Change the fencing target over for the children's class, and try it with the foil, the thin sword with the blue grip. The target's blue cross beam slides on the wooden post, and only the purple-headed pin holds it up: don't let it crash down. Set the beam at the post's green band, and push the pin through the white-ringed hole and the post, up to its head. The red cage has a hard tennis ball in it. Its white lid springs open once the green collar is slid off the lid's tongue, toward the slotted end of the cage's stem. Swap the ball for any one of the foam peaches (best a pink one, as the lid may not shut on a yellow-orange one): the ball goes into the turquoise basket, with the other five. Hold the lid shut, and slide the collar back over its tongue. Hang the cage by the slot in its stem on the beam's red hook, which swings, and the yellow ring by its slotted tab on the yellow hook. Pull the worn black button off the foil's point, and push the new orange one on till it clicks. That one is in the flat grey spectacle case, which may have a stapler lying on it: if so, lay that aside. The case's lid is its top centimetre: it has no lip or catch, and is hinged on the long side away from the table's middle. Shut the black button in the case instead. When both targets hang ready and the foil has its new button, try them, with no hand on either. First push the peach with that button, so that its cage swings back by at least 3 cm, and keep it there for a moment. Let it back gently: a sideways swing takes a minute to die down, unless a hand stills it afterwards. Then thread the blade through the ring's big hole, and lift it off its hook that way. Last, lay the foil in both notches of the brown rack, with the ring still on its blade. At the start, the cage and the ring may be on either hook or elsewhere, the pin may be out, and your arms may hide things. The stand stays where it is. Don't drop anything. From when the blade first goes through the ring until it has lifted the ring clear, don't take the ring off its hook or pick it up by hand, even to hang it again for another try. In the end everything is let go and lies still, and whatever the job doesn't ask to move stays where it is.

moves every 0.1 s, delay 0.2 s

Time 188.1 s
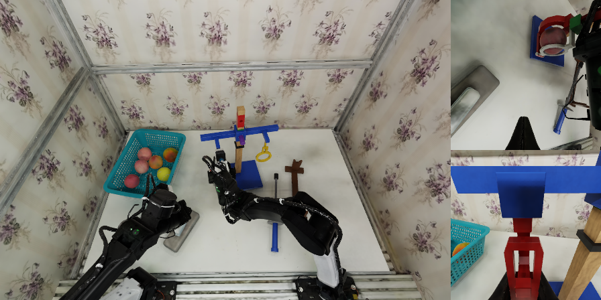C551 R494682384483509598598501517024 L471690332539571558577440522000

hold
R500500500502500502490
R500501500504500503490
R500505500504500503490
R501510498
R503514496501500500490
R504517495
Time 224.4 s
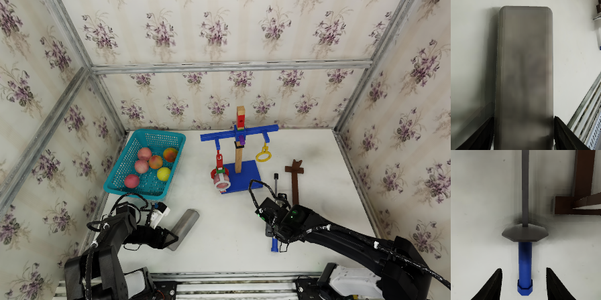C551 R549713323503595531599501487045 L451721318569571516570441460062

L498488504492499481500
L500488503495499486500
L502488502497499490500
L503488501499499493500
L503488500499498493500
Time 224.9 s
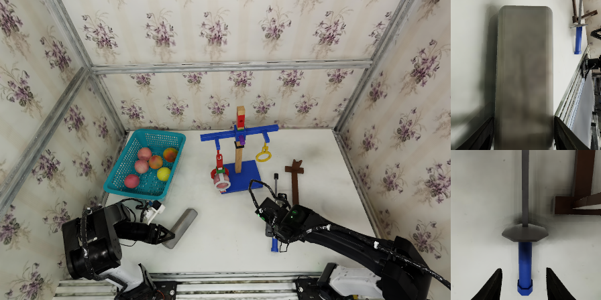C551 R549713323503595531599501487045 L449721320581559508558425467062

L503488500499498493500
L503488501499498493500
L503488501498498493500
L504490500498498494500
L504493498498498496500
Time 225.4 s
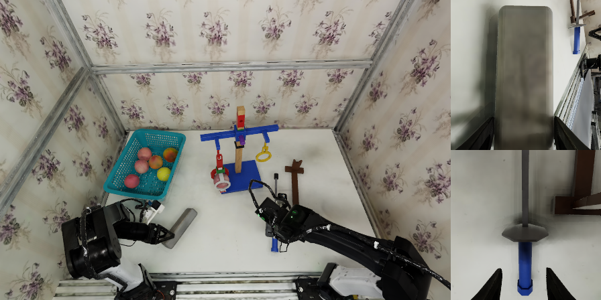C551 R549713323503595531599501487045 L449720320582557509556425466062

L503496498498499497500
L501498498
hold
hold
hold
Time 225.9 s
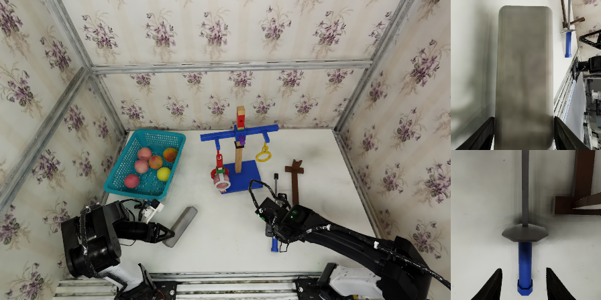C551 R549713323503595531599501487045 L450717320584553509553422468062

hold
L499503501500500502531
L498504502500500503531
L496506503502499509519
L494508504505499515500
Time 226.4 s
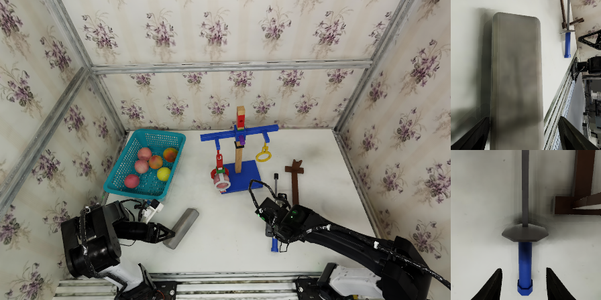C551 R549713323503595531599501487045 L450717320584553509553421468082

L493508504509499523500
L492509502511499528500
L491510501511498531500
L489511503510496532500
L487511504510495532500
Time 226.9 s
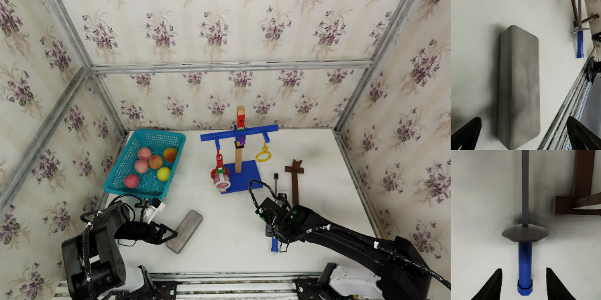C551 R549713323503595531599501487045 L450716320575564516565434461092

L485510506511494532500
L485509507512493530500
L486507508513493529500
L492505508512495522500
L496502508511497516500
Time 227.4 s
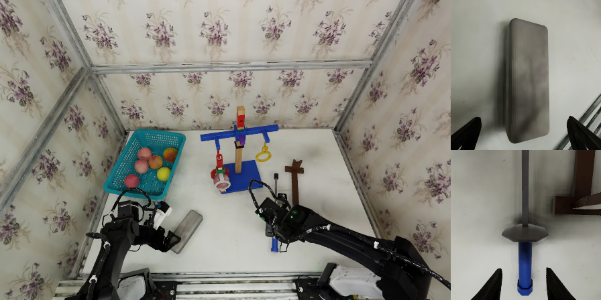C551 R549713323503595531599501487045 L451717318552581526580464452092

L494502510509496511500
L491502512507495509500
L490502514506495507500
L490501514506496506500
L491501514507496506500
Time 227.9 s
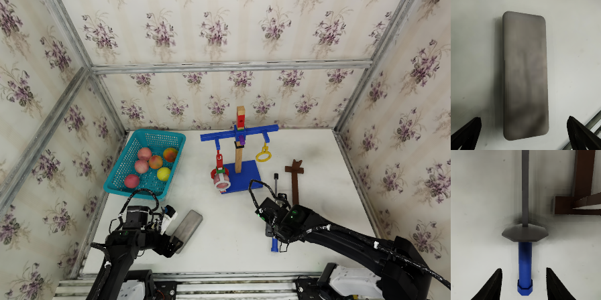C551 R549713323503595531599501487045 L452717316543585530583477449092

L491500514507496506500
L493500513506497505500
L495499511505498504500
L497498508504499502500
L498499504
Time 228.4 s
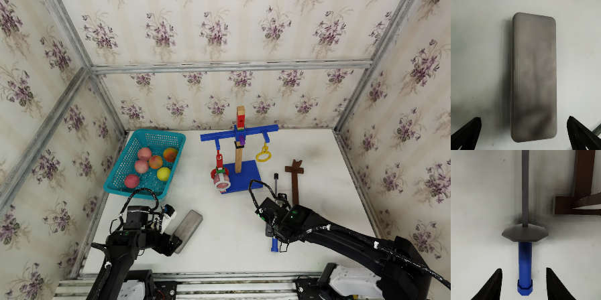C551 R549713323503595531599501487045 L451718318538586534585482450092

hold
hold
hold
hold
hold
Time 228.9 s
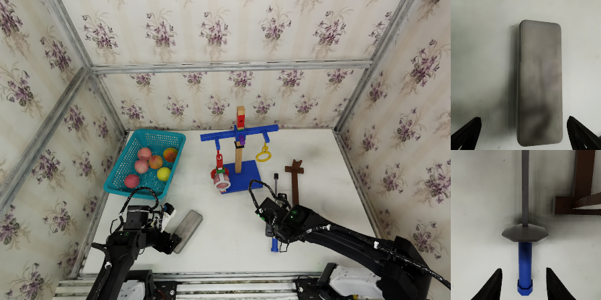C551 R549713323503595531599501487045 L450717320537586536585484450092

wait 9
L499507503501501500500
L496514507503503500500
L492512507501503500500
L489505506500502500500
L489494508
L489486510502502500500
L488480512503503500500
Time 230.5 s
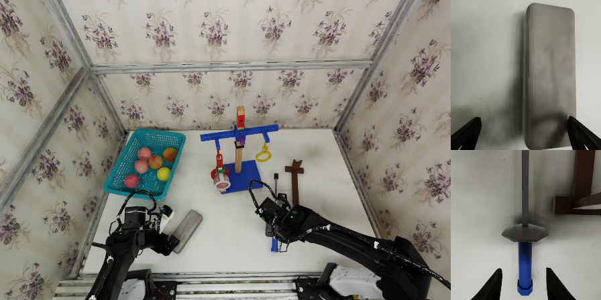C551 R549713323503595531599501487045 L447722319537586534585482451092

L488479513502503500500
L488482512502503500500
L488484512502503500500
L486485512502503500500
L485486513502502500500
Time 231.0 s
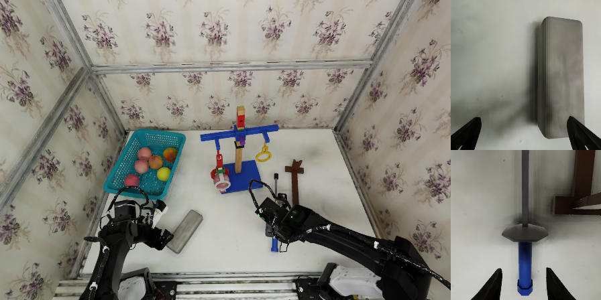C551 R549713323503595531599501487045 L442717323537586535585483450092

L484487514
L484489515501500500500
L489492511
L495493508
L499494505
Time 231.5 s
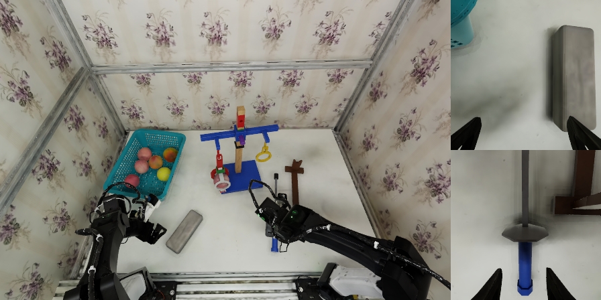C551 R549713323503595531599501487045 L435714327537586535586484451092

L500494505
L500494505
L500494505
L500495504
L500497502
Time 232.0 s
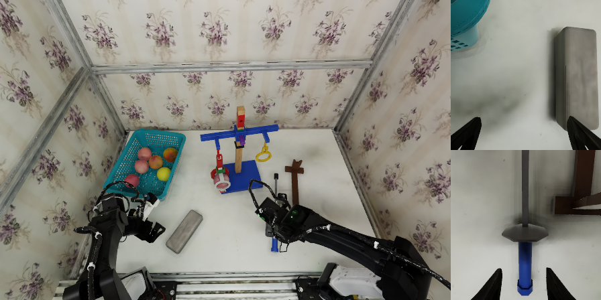C551 R549713323503595531599501487045 L434714328536586536586484451092

hold
hold
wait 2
L503493495498500499500
L507487488495499498500
L509478488496499499500
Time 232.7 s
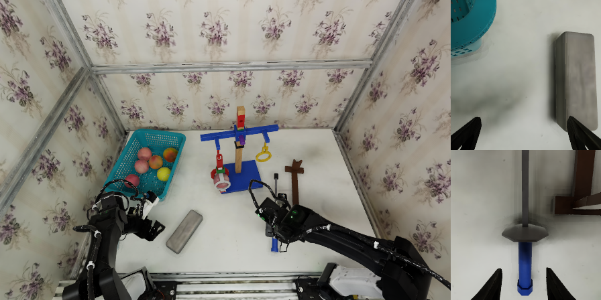C551 R549713323503595531599501487045 L434713329537586536585484450092

L511472488497499499500
L509472494500500501500
L507474498502500501500
L504486498
L502494497
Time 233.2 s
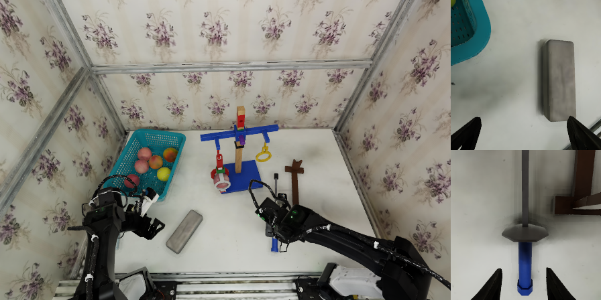C551 R549713323503595531599501487045 L437703327538585536585484449092

L502499496
L502499497
L501499498
hold
hold
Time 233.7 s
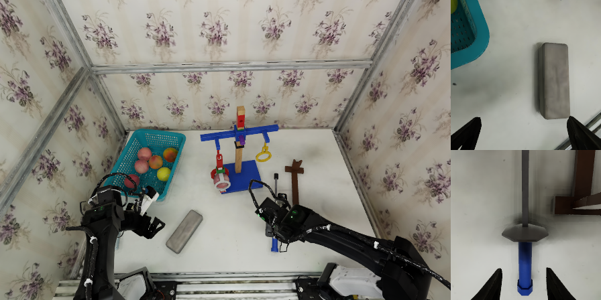C551 R549713323503595531599501487045 L438701327538585536585483449092

hold
hold
L499502500
L499502500
hold
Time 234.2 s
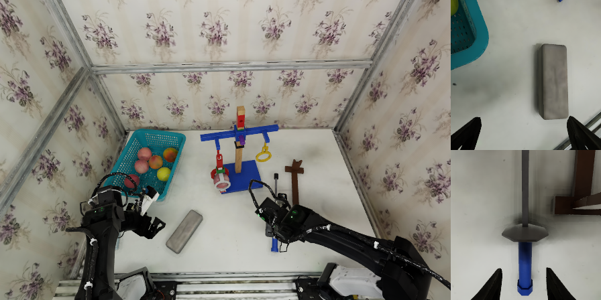C551 R549713323503595531599501487045 L438700327538585536585483450092

hold
hold
hold
hold
L502508497502495505488
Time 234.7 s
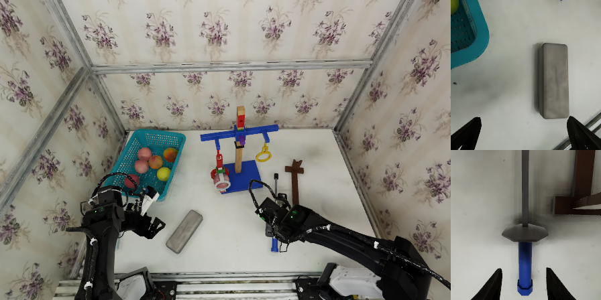C551 R549713323503595531599501487045 L438700327537585536585484450092

L504516495503490510488
L515525485505488512493
L521529480506487512500
L526527477505495507500
L528523478503500503500
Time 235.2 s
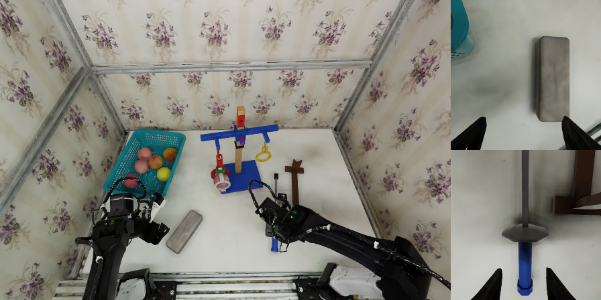C551 R549713323503595531599501487045 L443705322529587540587494451081

L515513490
L504508498501496500500
L495502505501493500500
L495501507502495500500
L496501506502496500500
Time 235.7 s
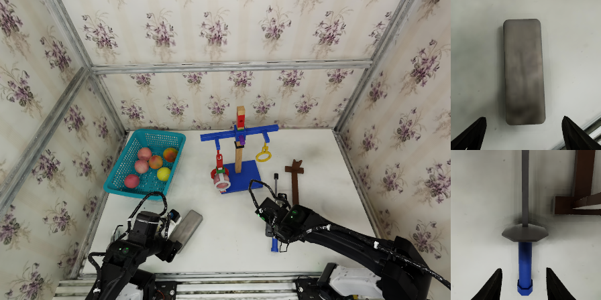C551 R549713323503595531599501487045 L453712313528587541584499446081

L497501505502497501500
L498502503
L498501502
hold
hold
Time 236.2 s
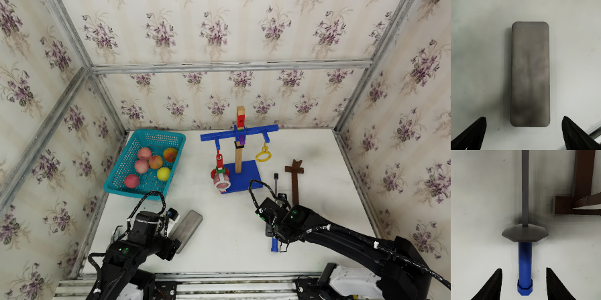C551 R549713323503595531599501487045 L452712315526586544586500449081

hold
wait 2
L506505509503500499500
L512511517506499498500
L514518515505500498500
L514521511502501498500
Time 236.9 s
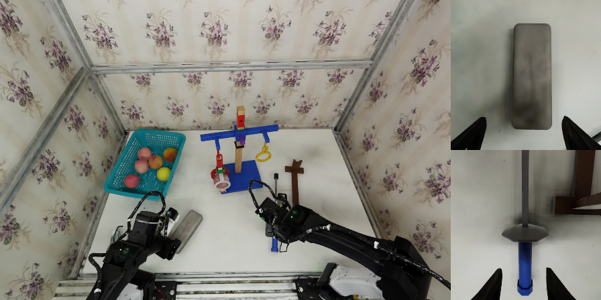C551 R549713323503595531599501487045 L452713316526585545586501450081

L507520505500500499500
L503520499498500500500
L501512498
L502505499
L502500501
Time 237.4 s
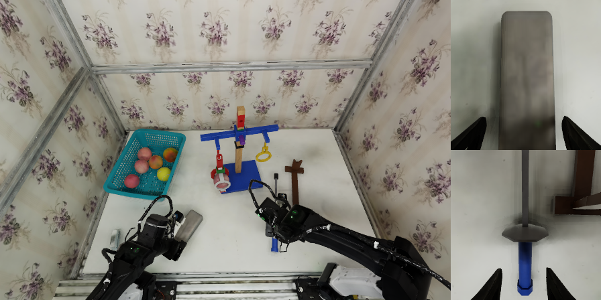C551 R549713323503595531599501487045 L455722317526586544586500448081

L502499501
hold
hold
hold
L501500500499500500477
L501500501499500500477
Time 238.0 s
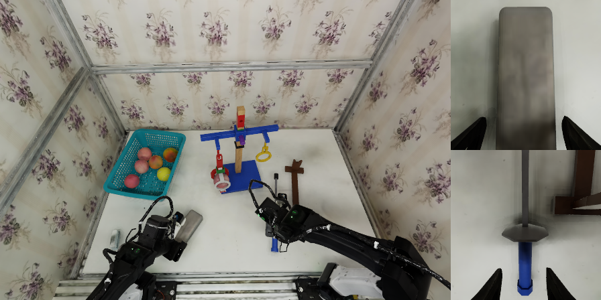C551 R549713323503595531599501487045 L455723317527586544586500448081

L500499501500500500487
hold
hold
hold
L500499500500500500506
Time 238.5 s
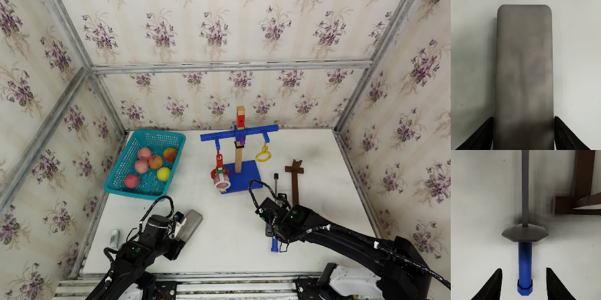C551 R549713323503595531599501487045 L456723317527586543586500448062

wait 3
L508495495495505491500
L516492490491511481500
L515489491488511475500
L515486493488511473500
L513485494489509472500
L511485495490508472500
L510484496490507472500
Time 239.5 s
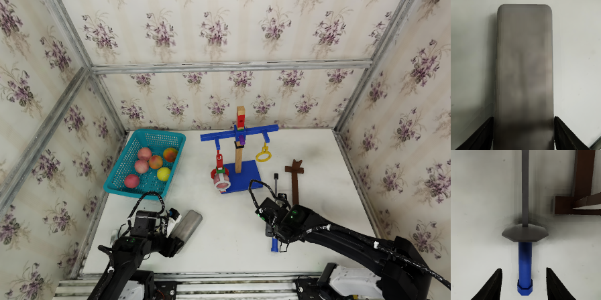C551 R549713323503595531599501487045 L455722316542585532584477450062

L509483498491507473500
L508483498491506472500
L507483497491504472500
L506483498490503472500
L506483499490502472500
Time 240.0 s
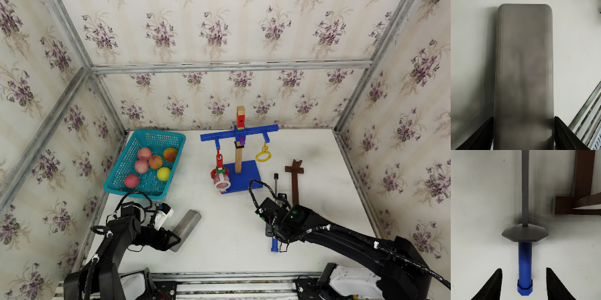C551 R549713323503595531599501487045 L453721317564575517574447458062

L504487502492501476500
L502490503493499480500
L504490500496499485500
L506490498497499488500
L508489495498499491500
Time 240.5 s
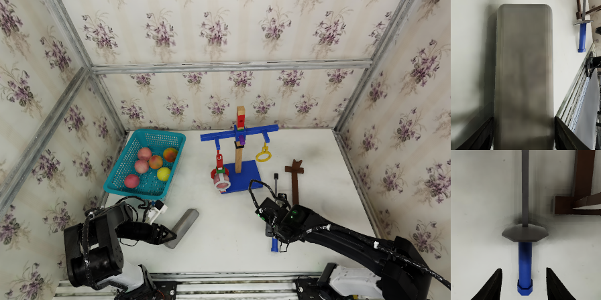C551 R549713323503595531599501487045 L451720320579561508560428465062

L508489495498498491500
L508489496498498491500
L508489496498498491500
L508490496497498492500
L506492497498498494500
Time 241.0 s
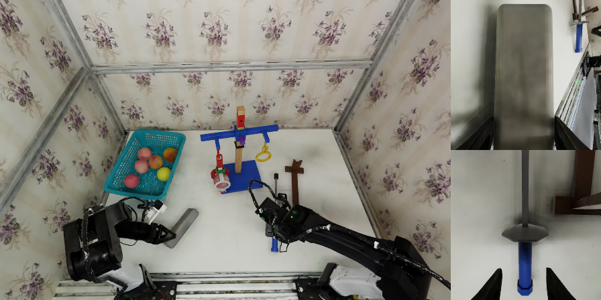C551 R549713323503595531599501487045 L451720320580559507557426465062

L504495498498498496500
L502498499
hold
hold
hold
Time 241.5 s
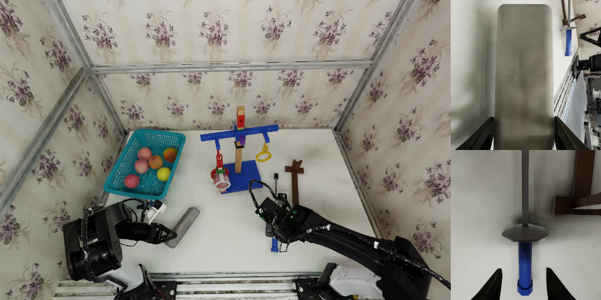C551 R549713323503595531599501487045 L452717319584554508553422467062

hold
hold
hold
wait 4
L498502501500500501531
L497504502500500502531
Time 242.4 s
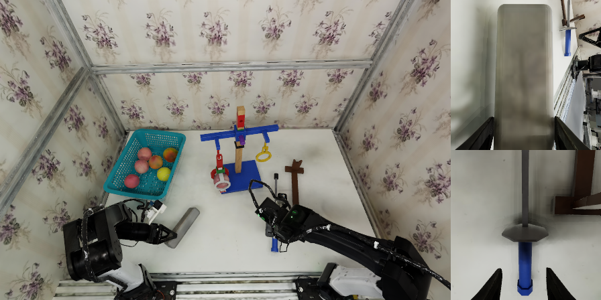C551 R549713323503595531599501487045 L452718319584554508553422468062

L496505503503500508519
L494507504506499515500
L493506505510499522500
L491506505512499528500
L490506506513499530500
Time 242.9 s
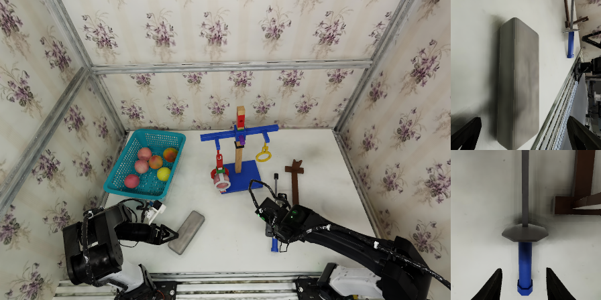C551 R549713323503595531599501487045 L452718319581557511557425468092

L489507506512498531500
L488507507512496531500
L486506508513495532500
L486504509514495530500
L487501510515495529500
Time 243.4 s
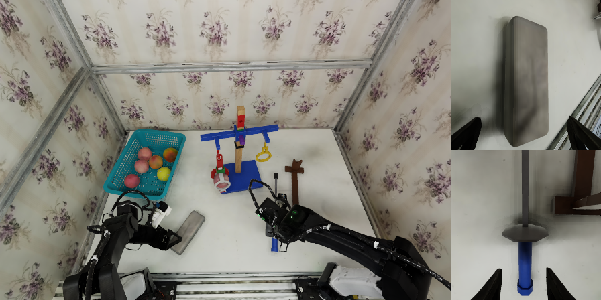C551 R549713323503595531599501487045 L453718318561577521576452456092

L493499509514497522500
L498497508513500515500
L496497510510498510500
L494498512508497507500
L493497514507497506500
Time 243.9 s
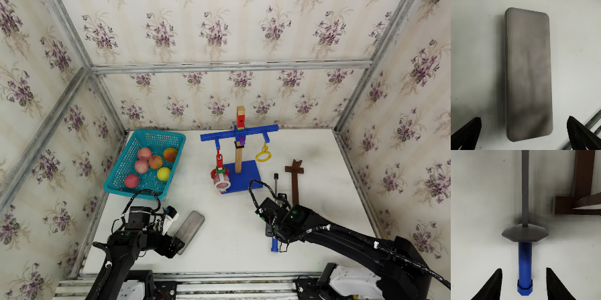C551 R549713323503595531599501487045 L454718315543585529582476448092

L493497515507498505500
L494496514508498505500
L494495515508499505500
L495496513507499504500
L496497509505499503500
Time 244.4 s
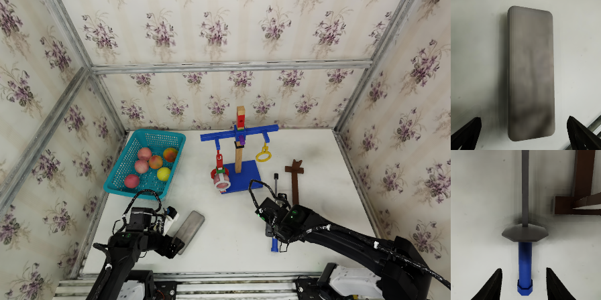C551 R549713323503595531599501487045 L453718316540586531584479449092

L498497506503500502500
L500498503
hold
hold
hold
